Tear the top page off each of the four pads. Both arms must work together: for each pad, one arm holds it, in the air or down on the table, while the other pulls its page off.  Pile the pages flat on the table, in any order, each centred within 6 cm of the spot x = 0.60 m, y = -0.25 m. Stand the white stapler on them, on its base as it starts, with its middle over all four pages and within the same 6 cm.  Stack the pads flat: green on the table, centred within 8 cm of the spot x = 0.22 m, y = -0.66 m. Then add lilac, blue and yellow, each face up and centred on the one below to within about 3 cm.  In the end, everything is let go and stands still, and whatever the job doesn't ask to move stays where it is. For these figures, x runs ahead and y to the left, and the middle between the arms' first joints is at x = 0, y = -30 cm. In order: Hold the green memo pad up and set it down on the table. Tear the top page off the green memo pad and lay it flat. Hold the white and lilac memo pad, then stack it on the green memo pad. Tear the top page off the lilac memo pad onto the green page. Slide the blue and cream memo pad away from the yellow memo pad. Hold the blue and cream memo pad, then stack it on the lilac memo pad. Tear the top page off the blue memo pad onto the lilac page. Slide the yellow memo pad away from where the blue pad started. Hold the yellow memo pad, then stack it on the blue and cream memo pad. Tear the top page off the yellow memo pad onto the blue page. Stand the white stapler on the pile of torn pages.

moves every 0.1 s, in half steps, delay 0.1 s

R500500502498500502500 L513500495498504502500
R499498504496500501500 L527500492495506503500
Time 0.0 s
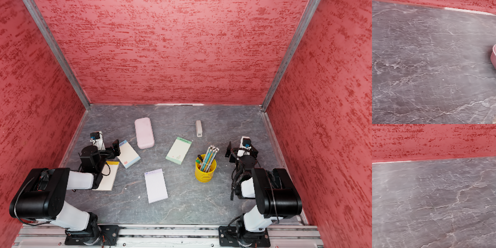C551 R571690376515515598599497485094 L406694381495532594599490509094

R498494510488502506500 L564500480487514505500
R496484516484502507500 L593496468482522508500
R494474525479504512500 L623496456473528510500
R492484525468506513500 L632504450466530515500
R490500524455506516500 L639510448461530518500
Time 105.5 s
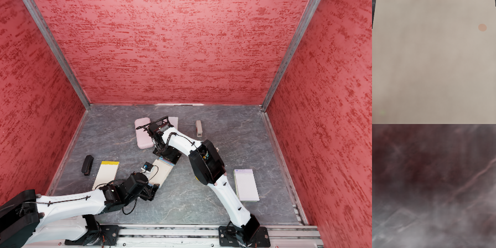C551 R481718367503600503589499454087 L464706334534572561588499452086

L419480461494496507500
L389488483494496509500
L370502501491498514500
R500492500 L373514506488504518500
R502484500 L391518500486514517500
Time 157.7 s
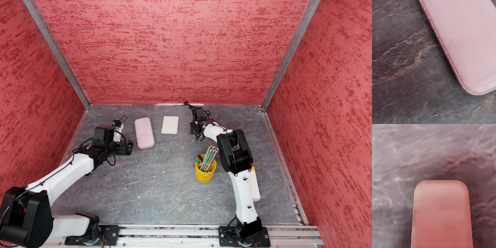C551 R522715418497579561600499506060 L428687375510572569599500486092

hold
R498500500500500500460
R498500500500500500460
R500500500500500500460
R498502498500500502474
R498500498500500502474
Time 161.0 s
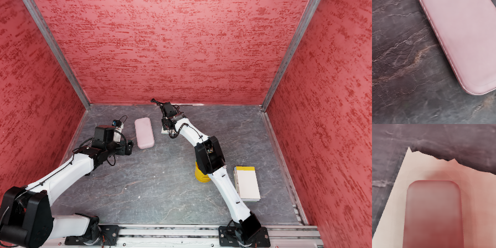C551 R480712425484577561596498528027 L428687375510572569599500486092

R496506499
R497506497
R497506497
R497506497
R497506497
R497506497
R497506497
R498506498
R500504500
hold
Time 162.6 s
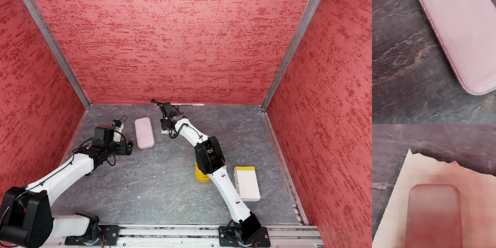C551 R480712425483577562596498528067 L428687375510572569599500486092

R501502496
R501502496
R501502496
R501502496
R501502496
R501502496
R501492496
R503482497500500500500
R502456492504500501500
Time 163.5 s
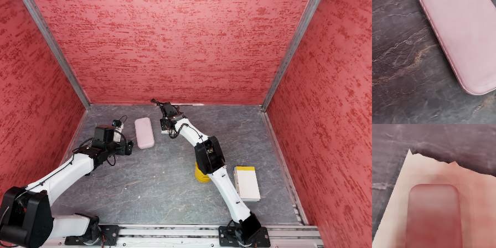C551 R480712425484577562596498528070 L428687375510572569599500486092

R504430491507500504500
R509392479511500505500
R512344476517500506500
R524318450521500509500
R536320424521500509500
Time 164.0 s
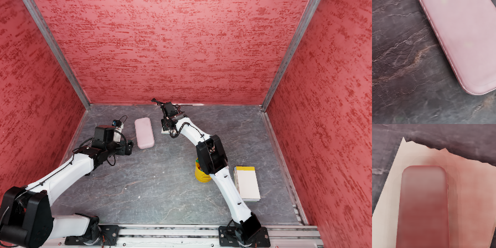C551 R483703421485577562596497527070 L428687375510572569599500486092

R553354393515500507500
R557376386513500507500
R552400399511500507500
R546414414511500507500
R524434450510500509500
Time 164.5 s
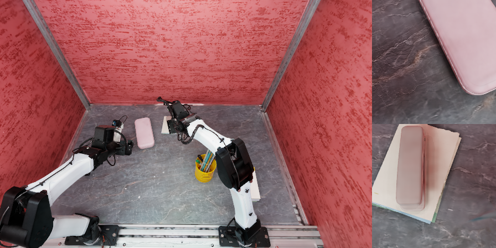C551 R494685400485576563596497527070 L428687375510572569599500486092

R510454476509500506500
R499468494507500506500
R499474494505500503500
R499476494505500503500
R499474494505500503500
R499476494505500503500
R499476494505500505500
R499476494505500505500
R499476494505500505500
R499474494505498503500
R499476494505498503500
R499476494505498503500
R499476494505498503500
R499474494505498503500
R497474493505498503500
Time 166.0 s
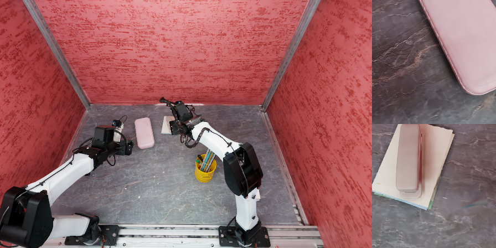C551 R497681396484575565596498527070 L428687375510572569599500486092

R497476495505498503500
R497480495
R499482496
R499482496
R499482496
R499482496
R499482496
R498480498
R498480498
R498480498
R498480498
R499480496
R498482498
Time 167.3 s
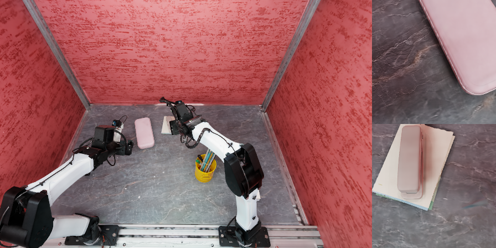C551 R497679396483574566596498527070 L428687375510572569599500486092

R498488498
R498496498
hold
hold
hold
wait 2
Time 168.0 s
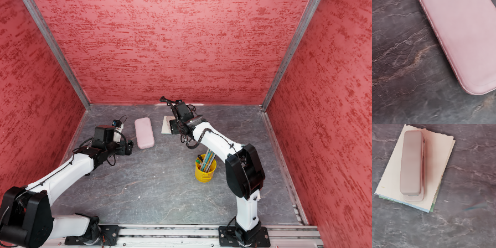C551 R497678396483573566596498527070 L428687375510572569599500486092

done
